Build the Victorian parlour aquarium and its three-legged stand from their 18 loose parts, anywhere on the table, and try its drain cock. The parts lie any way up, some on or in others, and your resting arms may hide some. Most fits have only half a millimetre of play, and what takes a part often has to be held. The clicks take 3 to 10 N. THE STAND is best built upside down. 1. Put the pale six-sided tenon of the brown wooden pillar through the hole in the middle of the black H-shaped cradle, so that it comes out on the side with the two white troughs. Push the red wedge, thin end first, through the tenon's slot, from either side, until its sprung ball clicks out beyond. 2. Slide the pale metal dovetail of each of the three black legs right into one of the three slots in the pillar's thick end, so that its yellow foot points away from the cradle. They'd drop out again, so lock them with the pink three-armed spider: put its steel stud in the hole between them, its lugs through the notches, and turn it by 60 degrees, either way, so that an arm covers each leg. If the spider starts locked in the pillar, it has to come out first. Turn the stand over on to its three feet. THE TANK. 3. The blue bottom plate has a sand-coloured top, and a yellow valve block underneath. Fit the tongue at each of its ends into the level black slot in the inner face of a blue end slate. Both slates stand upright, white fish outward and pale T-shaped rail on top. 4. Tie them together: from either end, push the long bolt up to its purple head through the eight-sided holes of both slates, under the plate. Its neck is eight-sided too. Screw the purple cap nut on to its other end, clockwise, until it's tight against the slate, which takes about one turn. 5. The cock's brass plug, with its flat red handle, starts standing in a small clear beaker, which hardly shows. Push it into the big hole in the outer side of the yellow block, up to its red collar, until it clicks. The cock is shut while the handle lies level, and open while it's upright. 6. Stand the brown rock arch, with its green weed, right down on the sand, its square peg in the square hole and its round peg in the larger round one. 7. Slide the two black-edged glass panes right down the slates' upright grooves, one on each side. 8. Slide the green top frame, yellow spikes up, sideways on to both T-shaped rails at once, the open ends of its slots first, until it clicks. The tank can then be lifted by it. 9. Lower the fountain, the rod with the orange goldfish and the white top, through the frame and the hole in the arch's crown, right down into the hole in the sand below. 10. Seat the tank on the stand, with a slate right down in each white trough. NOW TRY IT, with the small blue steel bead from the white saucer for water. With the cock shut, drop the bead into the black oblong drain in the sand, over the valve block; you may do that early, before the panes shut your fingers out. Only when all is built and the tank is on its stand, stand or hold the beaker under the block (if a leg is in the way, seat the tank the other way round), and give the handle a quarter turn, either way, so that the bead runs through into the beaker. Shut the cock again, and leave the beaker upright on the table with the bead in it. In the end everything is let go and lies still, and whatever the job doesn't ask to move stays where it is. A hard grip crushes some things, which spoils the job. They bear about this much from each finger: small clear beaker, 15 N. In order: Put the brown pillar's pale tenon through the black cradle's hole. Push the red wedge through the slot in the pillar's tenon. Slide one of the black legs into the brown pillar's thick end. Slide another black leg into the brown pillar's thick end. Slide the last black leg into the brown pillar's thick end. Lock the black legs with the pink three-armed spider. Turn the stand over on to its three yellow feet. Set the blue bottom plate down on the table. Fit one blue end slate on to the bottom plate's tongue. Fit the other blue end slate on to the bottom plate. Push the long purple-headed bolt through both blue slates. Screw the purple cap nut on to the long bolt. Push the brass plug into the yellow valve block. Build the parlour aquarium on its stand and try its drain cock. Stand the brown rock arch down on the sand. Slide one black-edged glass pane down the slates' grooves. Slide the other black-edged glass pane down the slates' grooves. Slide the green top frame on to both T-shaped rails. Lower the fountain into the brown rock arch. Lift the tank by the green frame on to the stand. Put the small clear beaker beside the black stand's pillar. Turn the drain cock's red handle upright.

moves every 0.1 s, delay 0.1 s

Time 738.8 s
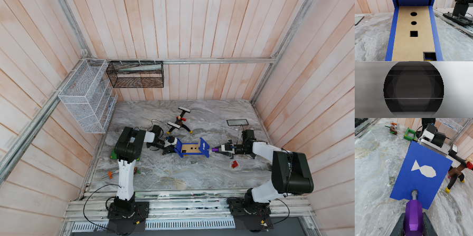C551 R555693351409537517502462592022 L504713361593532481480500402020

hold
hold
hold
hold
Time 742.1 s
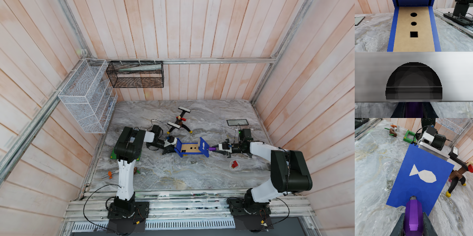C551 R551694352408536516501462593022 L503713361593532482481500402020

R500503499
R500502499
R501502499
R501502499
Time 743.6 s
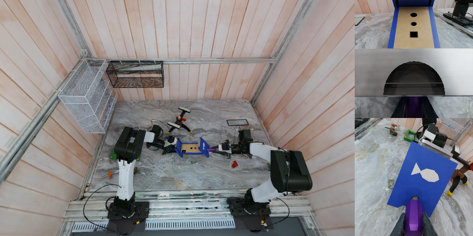C551 R551695352408536516501463593022 L504713361593532482481500402020

R497500501
R495501501
R493501501
R493501502
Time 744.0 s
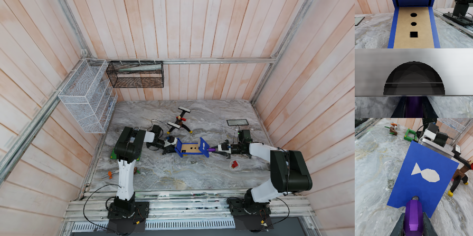C551 R551695352408537516501463593022 L504713361593532482481500402020

R493501502
R494500501
R495500501
R495500500
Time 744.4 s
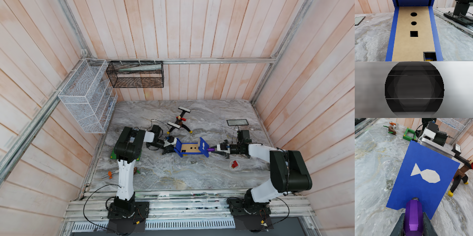C551 R550696353409537517502463593022 L503713361593532482481500402020

R496499499
R496499499
R496499499 L502500499
R496499499
R496499499
R496499499
R496499499
R496499499
R496499499
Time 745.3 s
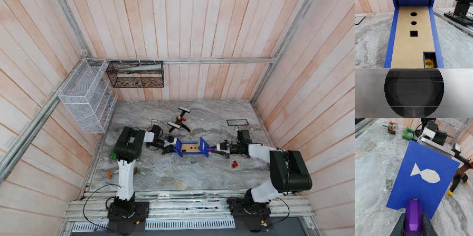C551 R550696353409537517503463593022 L503713361593532482481500402020

R496499499
R496499498514493498490
R496499498528487496490
R496499498540483494490
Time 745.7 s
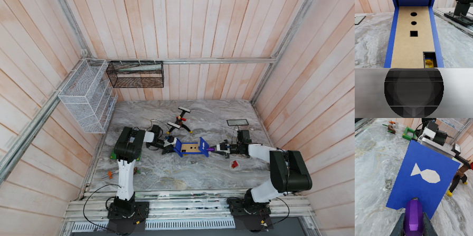C551 R550696353409537517501459591022 L503713361593532482481500402020

R496499498546480493490
R496500497534484495490
R496500496521489497490
R496500496510493499490
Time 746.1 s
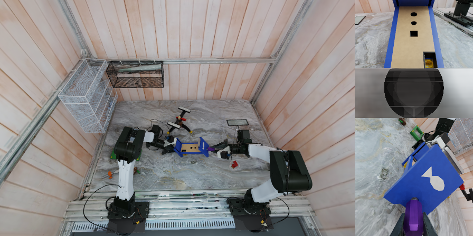C551 R550695354409537518484427567022 L503713361593532482481500402020

R496500496505495500490
R496500496502496500490
R496500495500497500490
R496500496
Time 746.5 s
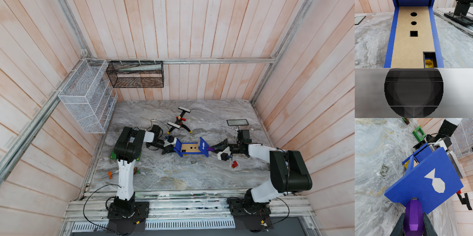C551 R550695354409537518482424563022 L503713361593532482481500402020

R496500496
R496500496
R496500496
R496500496
R496500496
R496500496
R496500496481505504490
R496500496463512507490
R496500496448517510490
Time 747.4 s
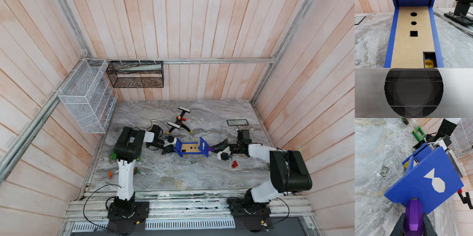C551 R550695354409537518487432572022 L503713361593532482482500402020

R496500496441520511490 L501500499
R496500496437522512490 L502500498
R496499497435523512490 L502500498
R496499497434524512490 L502500498
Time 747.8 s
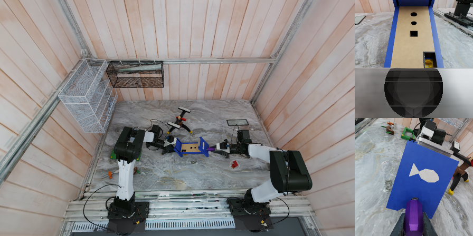C551 R550696353409537517511481598022 L503713362593532483482499402020

R496499497433524512490 L502500498
R496499498434524512490 L502500498
R497500498434524512490 L502500498
R498500498451517509490 L502500498
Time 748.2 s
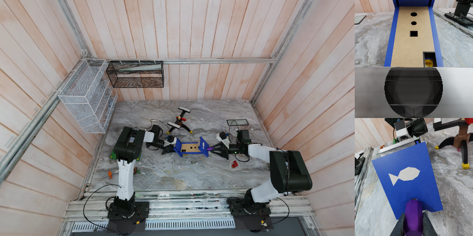C551 R549696353409538516533542585022 L503713361593532482482499402020

R499500498469511506490
R499500499484505504490
R499500499491502502490
R500500499495501502490
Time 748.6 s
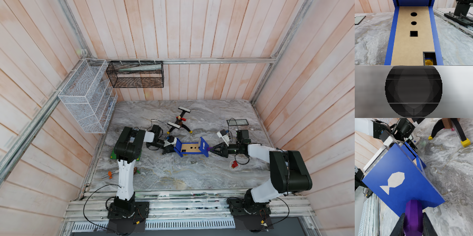C551 R549696353409538516538563568022 L503713362593532482482500402020

hold
hold
R499500499
R498500499
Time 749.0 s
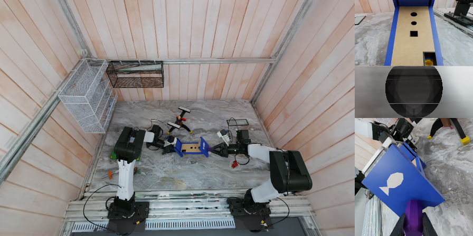C551 R549696353409538516539564566022 L503713362593532482481500402020

R498501499
R498500499
R498500499
R498500499
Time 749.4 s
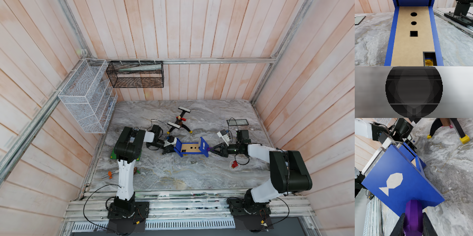C551 R549696353409538516539565565022 L503713362593532482481500402020

R498500499
R498500499
R498500500
R498500500
R498500500
R498500500
R498500500
R498500500
R498500500
R498500500484505504490
R498500500466512507490
R498500500451518509490
R498500500443521510490
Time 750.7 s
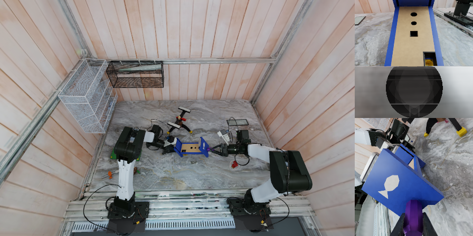C551 R549696353409538516541580544022 L503713362593532482481500402020

R498500500439523511490
R498500500437524511490
R499500500436524511490
R499501500436524511490
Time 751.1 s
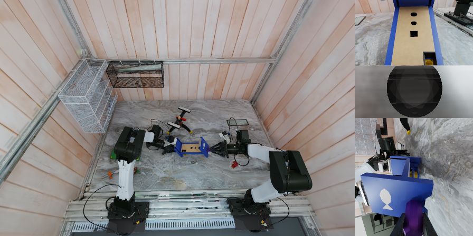C551 R549696352409538515535592482022 L503713362593532482481501402020

R499501500436524511490
R499501500435525511490
R500501501453518508490
R500501500471511505490
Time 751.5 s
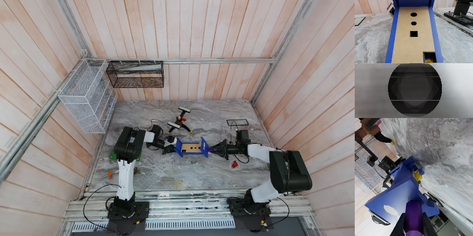C551 R548696352408537515515567427022 L503713361593532482481501402020

R500501501486505503490
R500501501493502501490
R500501501497501501490
hold
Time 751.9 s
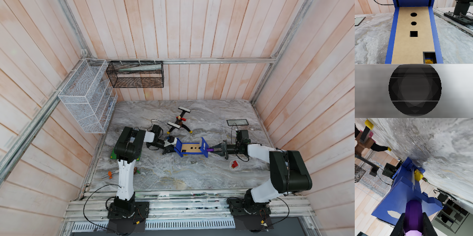C551 R548696352408537515510558419022 L503713361593532482481501402020

hold
hold
hold
R500501501501499500540
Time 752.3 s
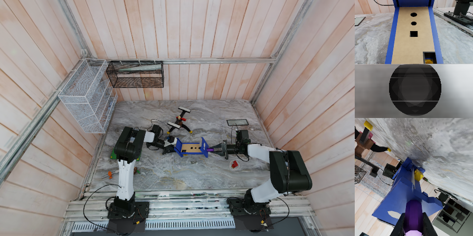C551 R548696352408537515510557418022 L503713361593532482481501402020

R500501501501499500540
R500501501501500500527
R503499503 L495500503
R503498504 L494500504
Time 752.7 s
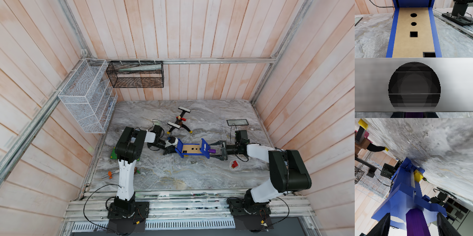C551 R548696351408537513511555417061 L505713360593532480479500402020

R503498505 L495500503
R503498505 L496500502
R503498505 L496500502
R503497505 L496500502
R503497505 L496500502
R503498505 L497500502
R503497505 L497500502
R503497505 L497500502
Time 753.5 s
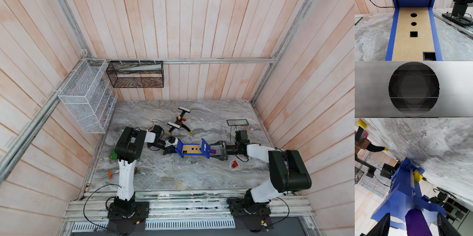C551 R548696351408537513511556418061 L505713360593532481480500402020

R503498505 L497500502
R503497505 L497500502
R503498505 L497500502
R503498505 L497500502
R503498505 L498500502
R503498504 L498500502
R503498505 L498500502
R502498504 L498500502
R502498504 L498500502
R502498503 L498500502
R502498503 L498500502
R502498503 L498500502
R502498503 L498500502
R502498503 L499500502
R502498503
R502498502
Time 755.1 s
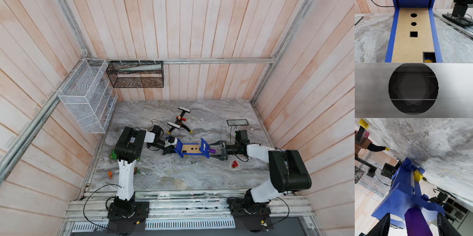C551 R548696351408537513511556418061 L504713360593532481480499402020

R502498502
R502498502
R502498502
R502498502
R502498502
R502498502
R501498502
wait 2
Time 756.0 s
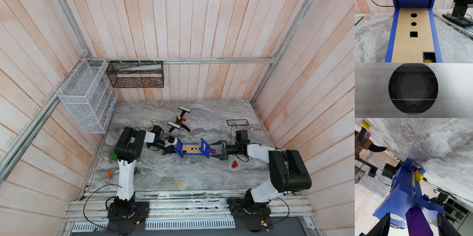C551 R548696352408537514511557418061 L504713360593532481480499402020

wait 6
R500499501521492497500
R500499501542484493500
R500499501559477491500
R500499501568474489500
R500499501572472489500
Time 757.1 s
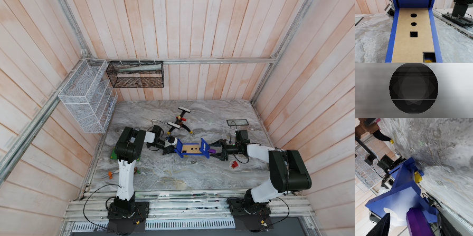C551 R548696352408537514527584454061 L504713360593532481480500402020

R500499500574471488500
R500500500575471488500
R500500499575471488500
R500500499575471488500
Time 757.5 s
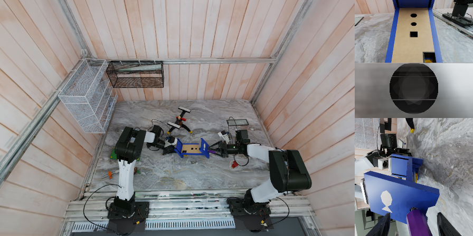C551 R548696352408538515540587528061 L504713360593532481480500402020

R500500499575471488500
R500500499575471488500
R500500499575471488500
R500500499575471488500
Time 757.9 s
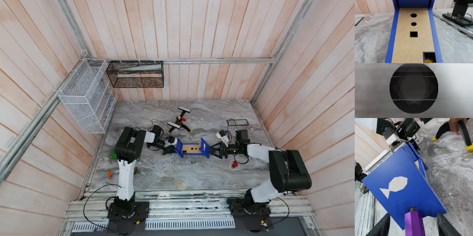C551 R548696352408537515530539587061 L504713360593532481480500402020

R500500499575471488500
R500500499575471488500
R500500499575471488500
R500501499554479491500
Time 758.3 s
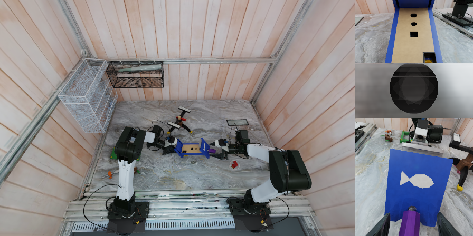C551 R548696353408537515503467594061 L504713360593532481480500402020

R500501499533487495500
R500501499515494498500
R500501498506497499500
R500501498
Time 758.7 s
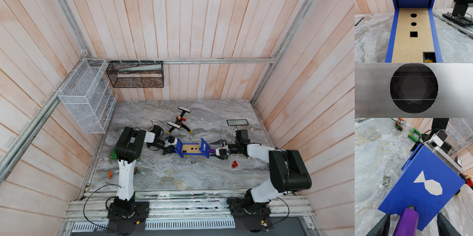C551 R548695353408536516490441580061 L504713360593532481480500402020

R500501497
R500501497
R500501498497500500500
R500501498496501501500
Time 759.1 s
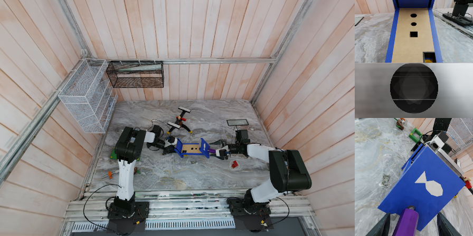C551 R548695353408536516489439579061 L504713361593532481480500402020

R500501497496501501500
R500502497496501501500
R500502497495501501500
R500502496495501501500
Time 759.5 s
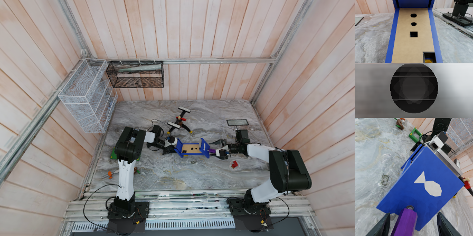C551 R548695353408536516489439578061 L504713361593532481480500402020

R500502496495501501500
R500502496495501501500
R500502496495501501500
R500502496495501501500
R500502496495501501500
R500502496495501501500
R500502496496500500500
R500502496497500500500
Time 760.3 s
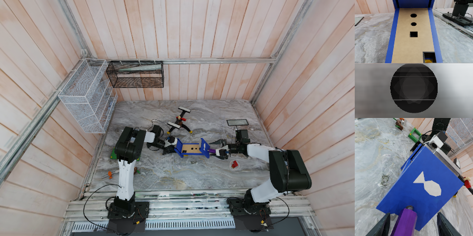C551 R548695353408536516490440579061 L504713361593532481480500402020

R500502496
R500502497
R500502497
R502502497496501501500
R504501496494501501500
R503501496495501501500
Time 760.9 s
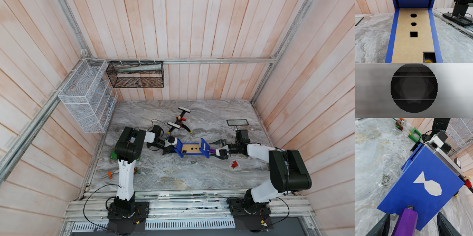C551 R548695353408536516491441580061 L504713361593532481480500402020

R501501495495500501500
R499500496
R499500497
R499500498
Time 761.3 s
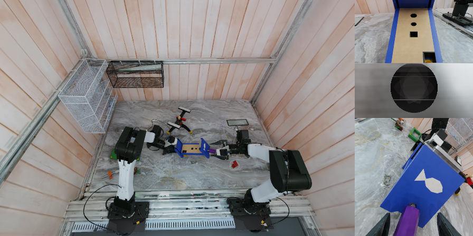C551 R549696352408537516491443582061 L504713361593532481480500402020

R499500498
hold
hold
hold
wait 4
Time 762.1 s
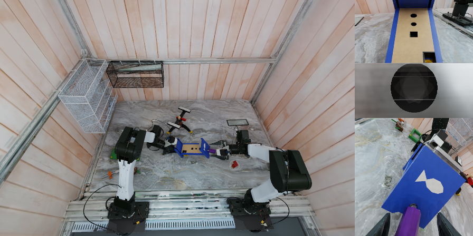C551 R549696352408536515492444583061 L504713361593532481480500402020

hold
hold
R500500501501500500460
R500500501501500500460
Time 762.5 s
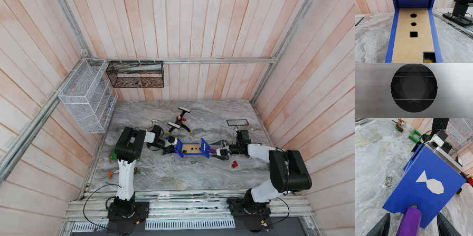C551 R549696352408536515492445583043 L504713361593532481480500402020

R500500501501500500466
R500500501501500500485
R500500501501500500486
R500500501501500500486
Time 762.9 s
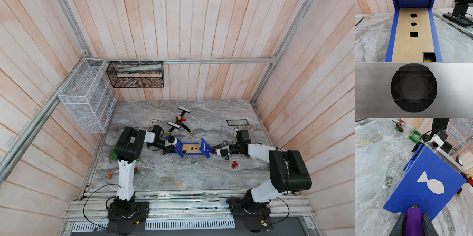C551 R549696352408536515492445583024 L504713361593532481480500402020

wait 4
R500500501502500499490
R500500501504501498490
R500500500505501497490
R500500500507501497490
R500500500507501496490
R501500501508501495490
R501500501508502495490
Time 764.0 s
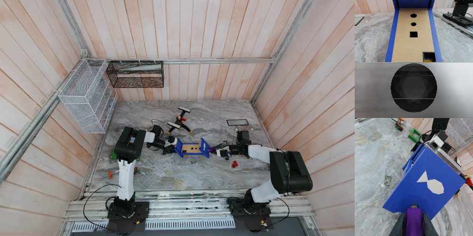C551 R549695352408536517492442581024 L504713361593532481480500402020

R501500501508502494490
R500501501509502494490
R500501502508502494490
R500502502509502495490
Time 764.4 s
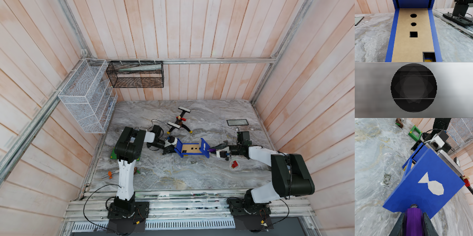C551 R549695351410538519490437577024 L504713361593532481480500402020

R501501502508502495490
R501501502508502494490
R501501502508502494490
R501502502509502494490
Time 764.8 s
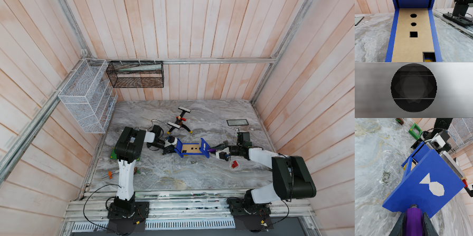C551 R549695351410539522490435575024 L504713361593532481480500402020

R501501502509502494490
R501501502509502494490
R501501502509502494490
R501501502510501494490
